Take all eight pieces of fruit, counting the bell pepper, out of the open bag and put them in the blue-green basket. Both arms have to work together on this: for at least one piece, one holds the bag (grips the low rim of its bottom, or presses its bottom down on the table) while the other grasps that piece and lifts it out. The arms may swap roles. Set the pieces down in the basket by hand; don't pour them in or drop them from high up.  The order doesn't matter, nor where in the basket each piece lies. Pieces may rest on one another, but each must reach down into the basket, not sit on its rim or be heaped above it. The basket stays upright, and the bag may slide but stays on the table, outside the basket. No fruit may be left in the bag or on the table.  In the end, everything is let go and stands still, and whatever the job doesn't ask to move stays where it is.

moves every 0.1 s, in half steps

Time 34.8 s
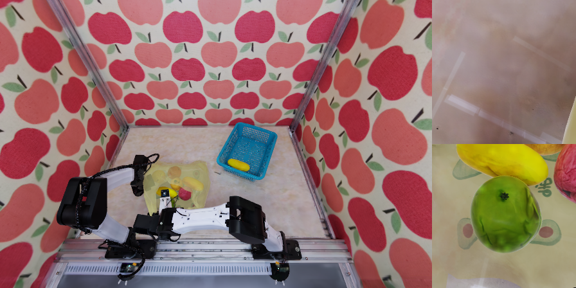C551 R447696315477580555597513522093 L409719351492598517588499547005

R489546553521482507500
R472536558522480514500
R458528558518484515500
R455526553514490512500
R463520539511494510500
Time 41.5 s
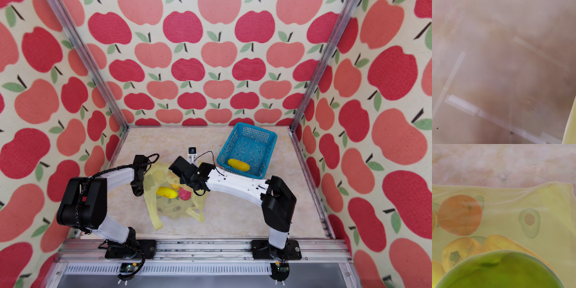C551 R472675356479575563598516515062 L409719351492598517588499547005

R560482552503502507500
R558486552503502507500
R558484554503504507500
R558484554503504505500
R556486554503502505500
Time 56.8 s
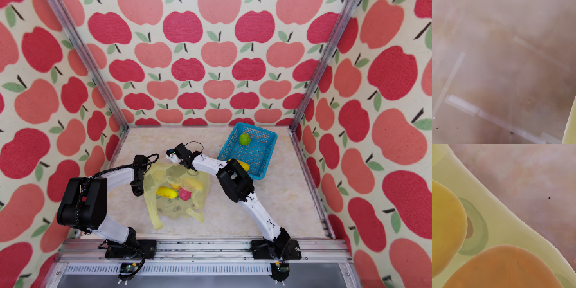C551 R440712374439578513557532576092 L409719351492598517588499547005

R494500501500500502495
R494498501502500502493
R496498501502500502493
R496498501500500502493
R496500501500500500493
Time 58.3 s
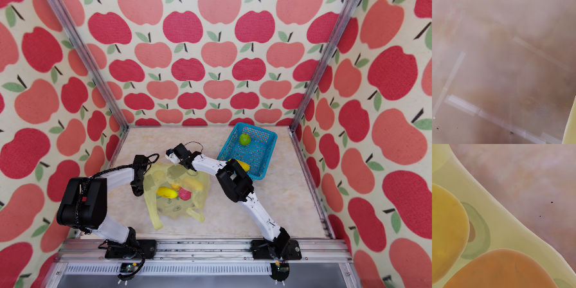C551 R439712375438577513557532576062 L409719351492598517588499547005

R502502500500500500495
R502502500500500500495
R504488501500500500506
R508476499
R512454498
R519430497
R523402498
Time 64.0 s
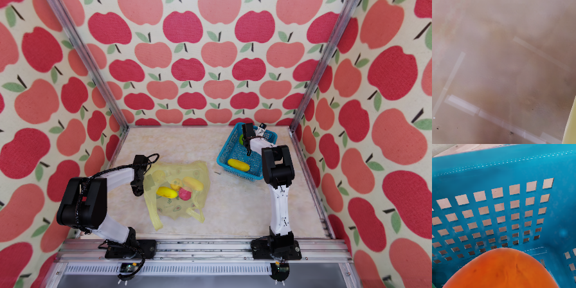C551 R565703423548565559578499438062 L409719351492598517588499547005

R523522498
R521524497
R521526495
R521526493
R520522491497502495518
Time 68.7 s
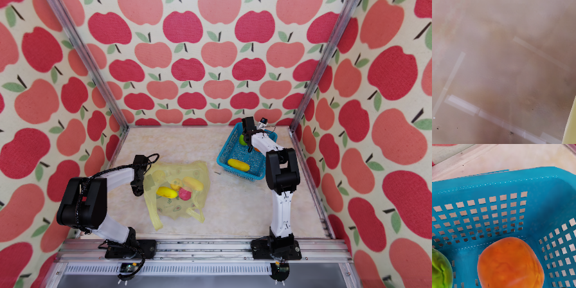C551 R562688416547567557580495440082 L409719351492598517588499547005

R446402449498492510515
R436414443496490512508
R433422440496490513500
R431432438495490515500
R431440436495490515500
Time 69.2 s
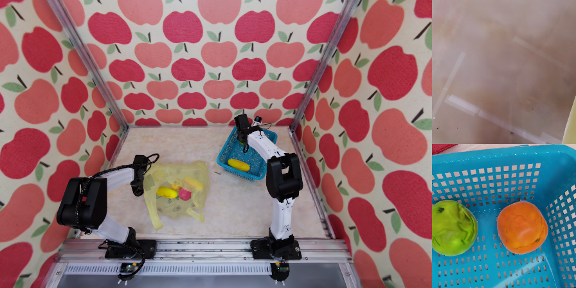C551 R552680408540572557584496446093 L409719351492598517588499547005

R430448434495488515500
R430454432495488517500
R430464430493486517500
R433476426489486516500
R433484424486486514500
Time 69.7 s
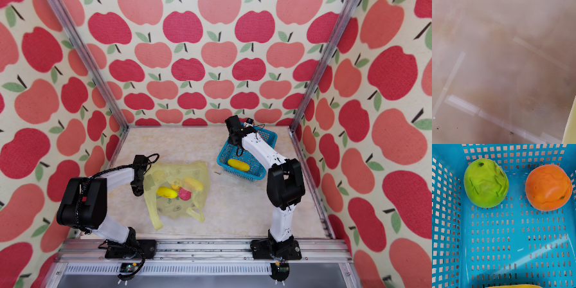C551 R537675398528577557589501455093 L409719351492598517588499547005

R431488424486486514500
R432486422486486514500
R434484422485486516500
R436482423485486516500
R438482423484486514500
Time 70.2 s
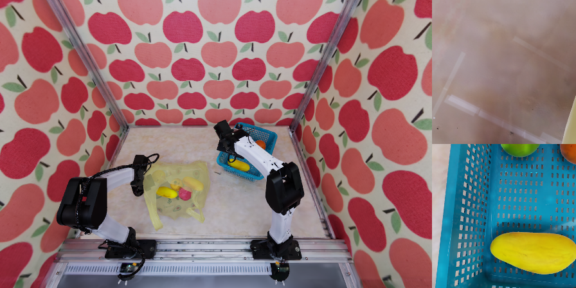C551 R521676386515584551594504466093 L409719351492598517588499547005

R436482421484484514500
R436482423484484514500
R435476425486484514500
R435472427486486514500
R435468429488486514500
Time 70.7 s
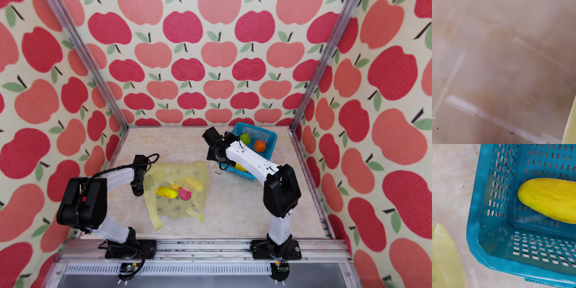C551 R508678374505590543597505477093 L409719351492598517588499547005

R432464430487486516500
R434470431486486514500
R435472429484486512500
R434478431484486512500
R435486429482486509500
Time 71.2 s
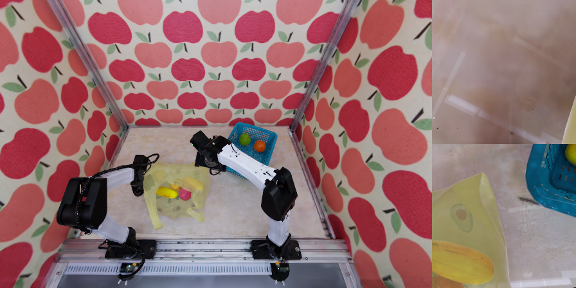C551 R493675363494593537599512488093 L409719351492598517588499547005

R437496429481488505500
R435498429481488505500
R434498431481488505500
R436496431481490503500
R438500433483490503500
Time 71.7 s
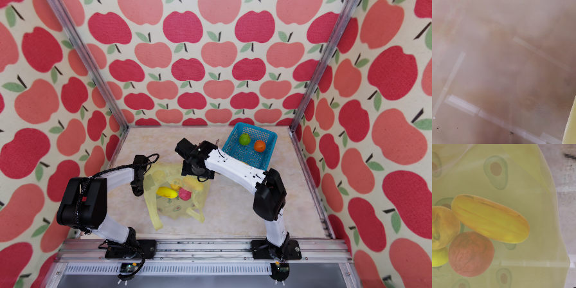C551 R478676352487595528599514497093 L409719351492598517588499547005

R440504433483492503500
R447512439486492502500
R452512448488494502500
R470508463490498500500
R474508471492500501500
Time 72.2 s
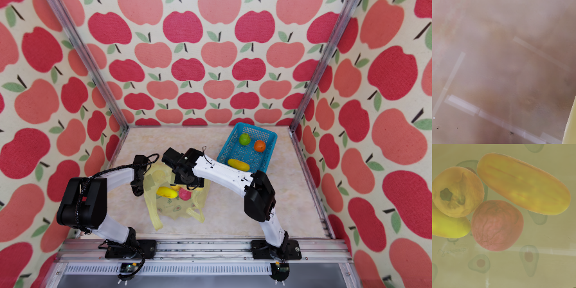C551 R468681343485597521599515501093 L409719351492598517588499547005

R479506478494500501500
R479508478
R481508481
R482506485
R485506490
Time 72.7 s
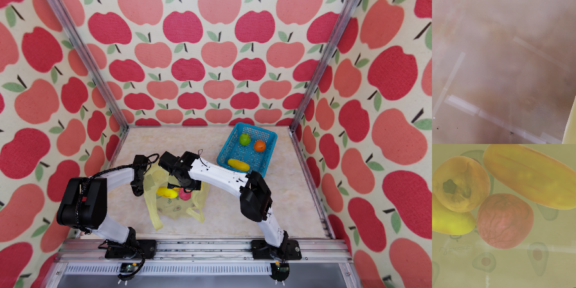C551 R465684341486597519599514502093 L409719351492598517588499547005

R487508490
R491512490
R493516491
R498514489
R500512488
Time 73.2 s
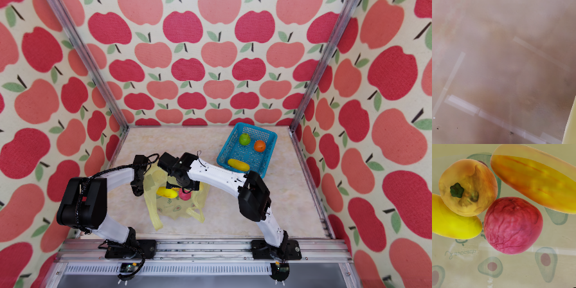C551 R463685342484597520599516501093 L409719351492598517588499547005

R502510486
R502508486
R504506487
R504506487
R504506487
R505506485
R505506485
R504506487
R504506487
R504506487
R504506487
R505506485
R504506487
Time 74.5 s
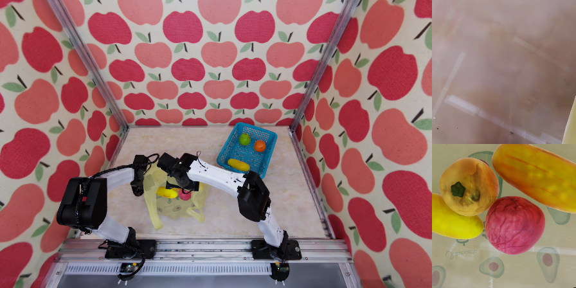C551 R463686341483597520599517501093 L409719351492598517588499547005

R506504489
R508504491
R507504493
R507504493
R507504493
R507504493
R507504493
R507504493
R507504493
R507504493
R507504493
R515512494500500502500
R521520495501502504500
R518528503507504517500
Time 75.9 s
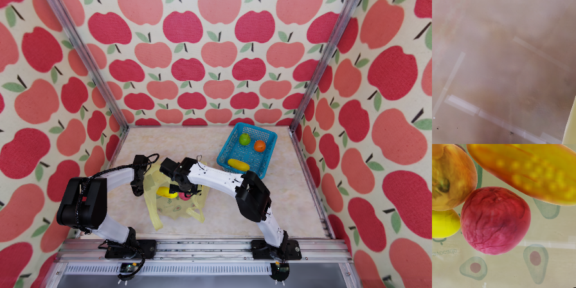C551 R467694339489598516599511501093 L409719351492598517588499547005

R501512518519506535500
R477506531523506544500
R454508545525508547500
R439512553520506540500
R442514547517504531500
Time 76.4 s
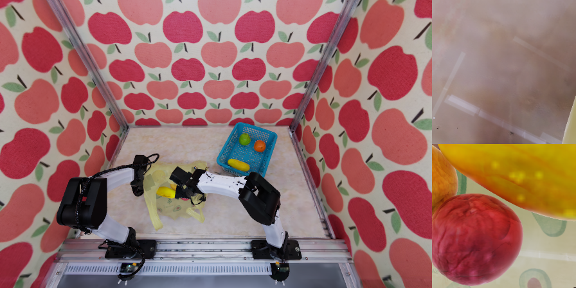C551 R468704339478595522597522500093 L409719351492598517588499547005

R453502541513502522500
R464514535508502515500
R473518528506502511500
R477516527505502509500
R480514523505502507500
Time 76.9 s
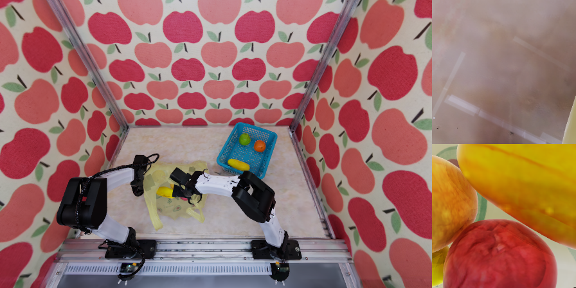C551 R463709342472593525596529500093 L409719351492598517588499547005

R482508523505502507500
R482504523505502509500
R482500523507502509500
R482500523507502509500
R484504524505502507500
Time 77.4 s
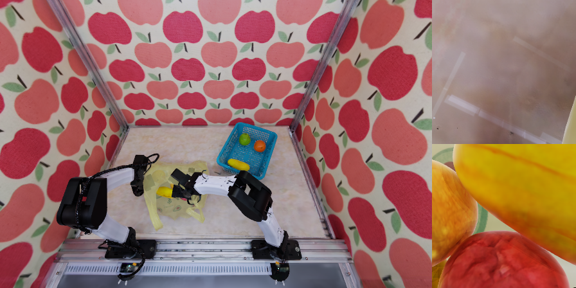C551 R461712343471592525595530500093 L409719351492598517588499547005

R487502520505502507500
R489498520505502505495
R489490520505502507495
R489490518505500507493
R489488518505500507493
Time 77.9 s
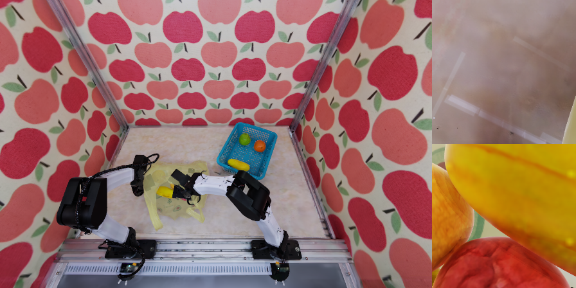C551 R461713344472593525596529500086 L409719351492598517588499547005

R489490518505502507493
R491490519505502507493
R491490517505502507493
R491490517505500505493
R491490517505500505493
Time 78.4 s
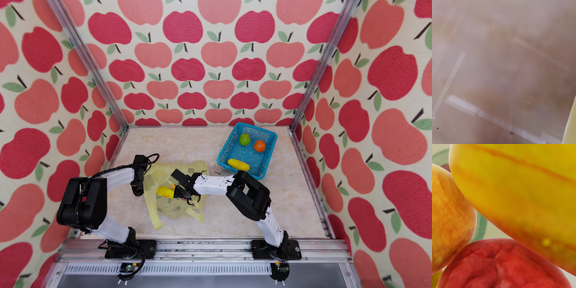C551 R461713344471592525595530500074 L409719351492598517588499547005

R493490517503502505493
R493490517503502505493
R493490517503502505493
R491490517503502505493
R491490517503500505493
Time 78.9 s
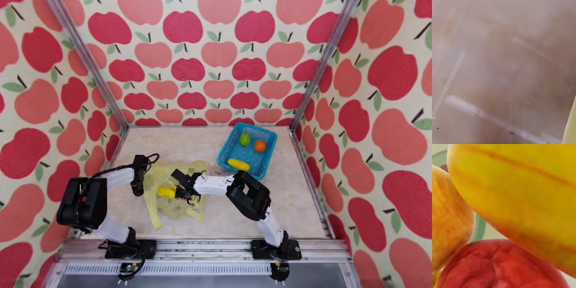C551 R461713344471592525595530500062 L409719351492598517588499547005

R492490515505500505493
R492488515505500505493
R492488515505500505493
R492488515505500505495
R492488515505500505506
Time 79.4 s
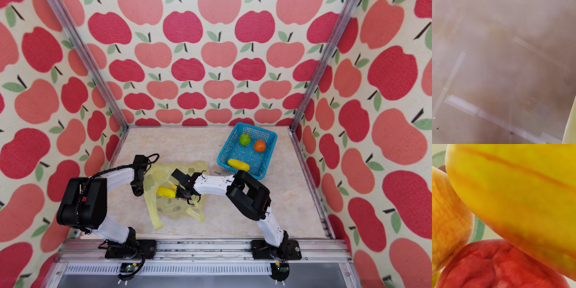C551 R461713344471592525595530499060 L409719351492598517588499547005

R492488515505500505500
R492490513503500505500
R492490511
R493490507
R491492505
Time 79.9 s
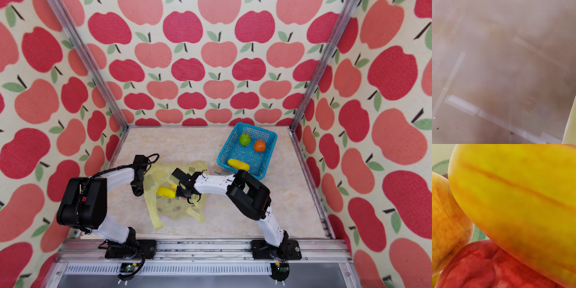C551 R461713346471592526595531499060 L409719351492598517588499547005

R491492505
R491492503
R491492503
R491492503
R491492503
R493478503
R494466501
R498444498
R503426494
R511404492
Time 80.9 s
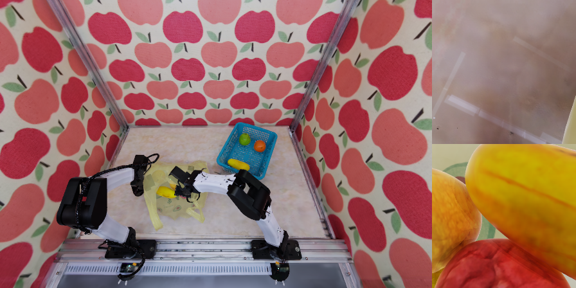C551 R460709346471592526595531499060 L409719351492598517588499547005

R515384492
R523376498504500503500
R530382501504500501500
R545394509504500499500
R554404515
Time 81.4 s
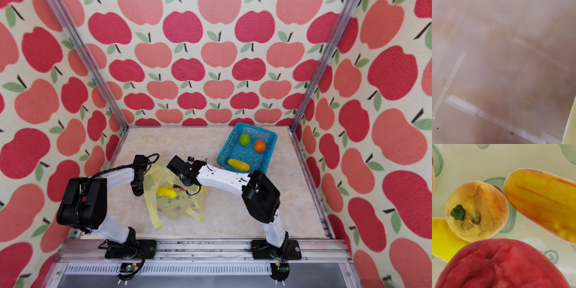C551 R463691348469591528595533500060 L409719351492598517588499547005

R563412524505498495500
R564414531505498497500
R565422535507496497500
R567428537507496497500
R566438541507494497500
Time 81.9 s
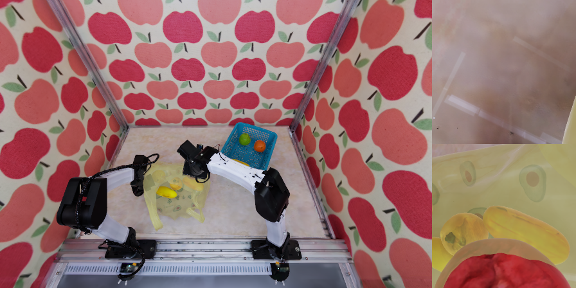C551 R474680357472591532595530499060 L409719351492598517588499547005

R566444543506494499500
R566450545506492499500
R564452545508492501500
R561452546508492501500
R559452546510492502500
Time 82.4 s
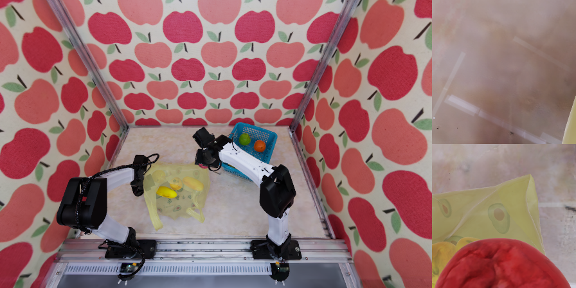C551 R488677370475591534596527499060 L409719351492598517588499547005

R557452548510490502500
R557454548510490502500
R555456549510490502500
R555460549510490502500
R553468549508490501500
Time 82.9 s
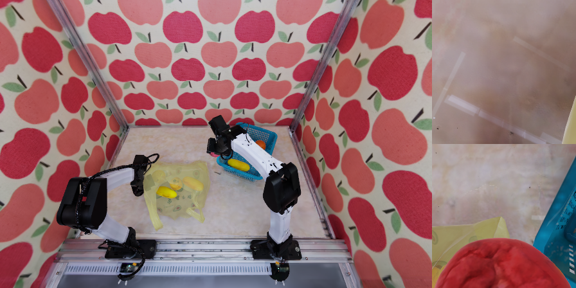C551 R500671383474588540596527502060 L409719351492598517588499547005

R553476549506492499500
R552484551506492499500
R552492553504492499500
R552498553504490499500
R550500555504490499500
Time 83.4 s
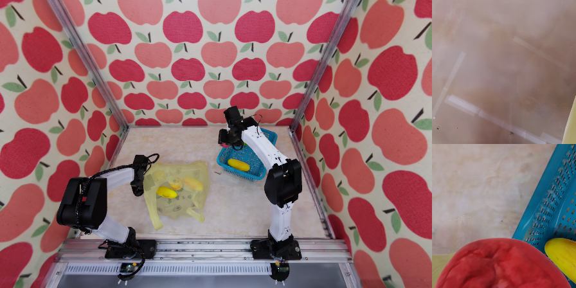C551 R512669394475587543597526504060 L409719351492598517588499547005

R548508552504490499500
R546514552506490501500
R543524550506492501500
R540530553508492501500
R532540552510492502500
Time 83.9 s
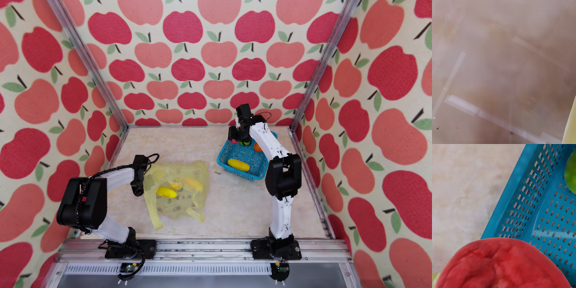C551 R525675406477587544597523505060 L409719351492598517588499547005

R528550549510492504500
R523562542510492504500
R521574536508492503500
R515582531506494503500
R512580528506494503500
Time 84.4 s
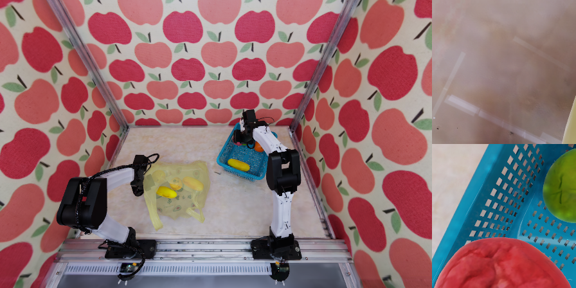C551 R532689412477586546597522507060 L409719351492598517588499547005

R508576526506494503500
R504568523507496505500
R501546516505496505500
R500538514505496505500
R498532514505496505500
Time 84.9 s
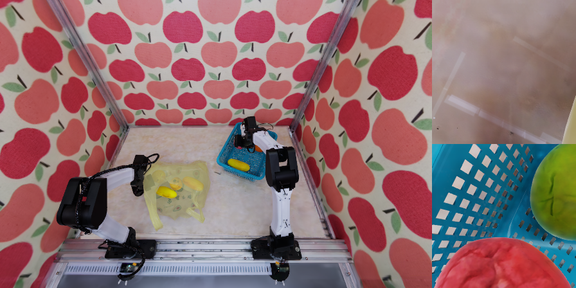C551 R535700416476585547597522509060 L409719351492598517588499547005

R499534508503496505500
R499538504
R500534502
R498528502
R498524500
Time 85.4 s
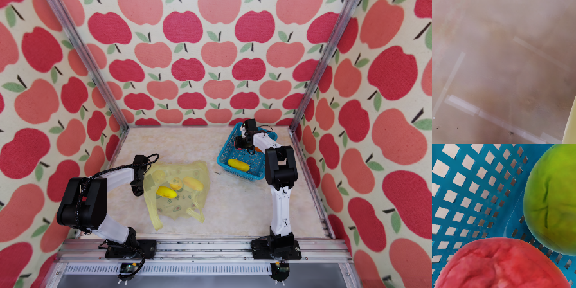C551 R536705417476584548597522509060 L409719351492598517588499547005

R498526498
R498528498
R497526495
R497522495499498504518
R495516493499498504518
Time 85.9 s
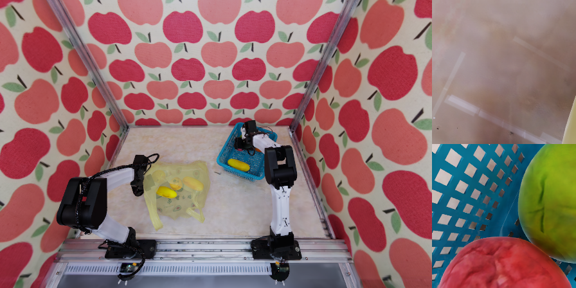C551 R536707418476584549597522510071 L409719351492598517588499547005

R495512495499498504511
R495510493
R495510493
R495512491
R495510491
R495512491
R495512491
R495512491
R495512491
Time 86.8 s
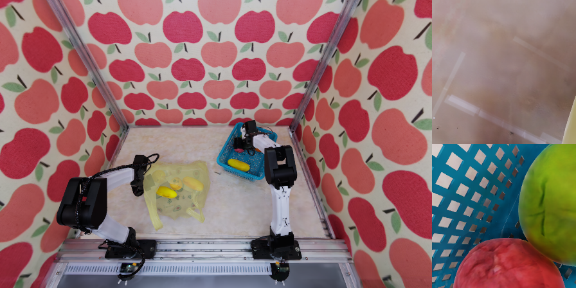C551 R536707418476584549597522510077 L409719351492598517588499547005

R495512491
R497510491
R497506495
hold
hold
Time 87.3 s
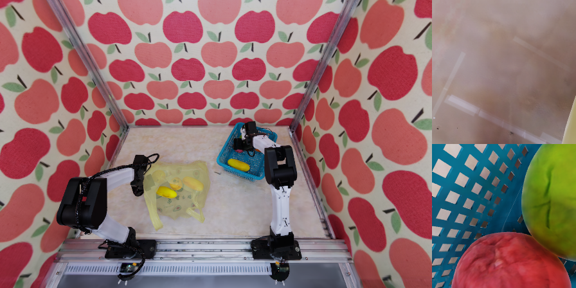C551 R535709417474584548597524510077 L409719351492598517588499547005

hold
R501490496
R503476494
R506456491
R506434487
R507404485
R506374489
R502352488508496499500
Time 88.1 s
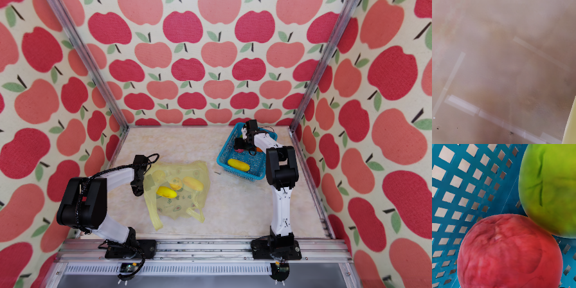C551 R537703415474586545597524509077 L409719351492598517588499547005

R499350482508490499500
R489366466505484497500
R482382450501480496500
R470398436497474493500
R461406431497470491500
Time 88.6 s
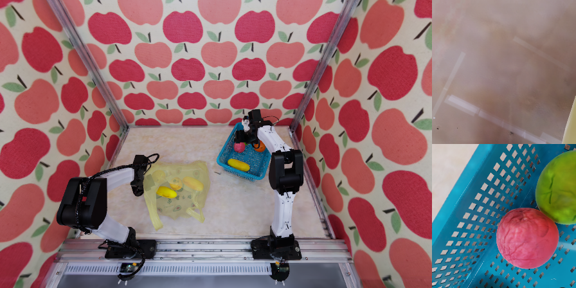C551 R535686411472586543596522518077 L409719351492598517588499547005

R445416424499466492500
R436424419499464492500
R437434417501462492500
R439446417502462490500
R439458417502460490500
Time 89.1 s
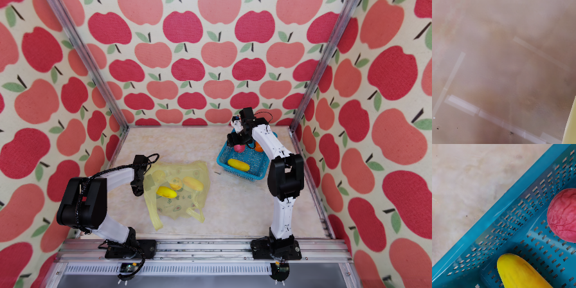C551 R523678399468588536590517539077 L409719351492598517588499547005

R439472415498460488500
R441482413498460488500
R443484414498460486500
R447482414500460486500
R448476419504462487500
